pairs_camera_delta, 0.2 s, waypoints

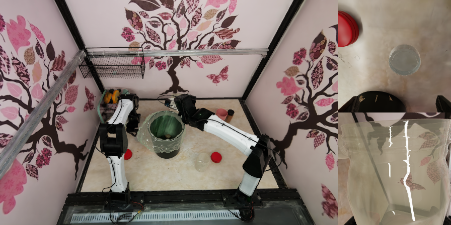R 98 -62 803, 7 -46 89, 20 -86 -46, 74. L -214 106 914, 0 71 70, -3 -70 71, 90. Camera 881, 0 -65 -76

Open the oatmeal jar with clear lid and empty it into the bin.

R: position x=+7 y=-29 z=+13 rotation rx=+3.8 ry=-14.4 rz=+10.0 grip=-40 | L: position x=+1 y=-21 z=-14 rotation rx=+4.5 ry=+0.7 rz=-0.7 grip=+1
